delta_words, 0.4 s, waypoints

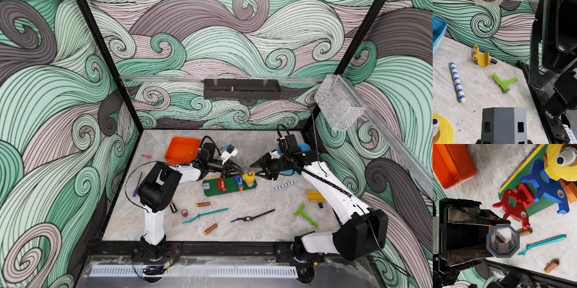R 174 667 417, -67 70 23, 55 68 -48, 44. L 120 714 438, 97 12 -20, -11 -51 -86, 29. Camera 887, 0 76 65, 100 -1 0

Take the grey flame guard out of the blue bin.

R tipaway 0 L left 3 up 6 away 59 tipaway 7 ccw 4 tipleft 6 close 29
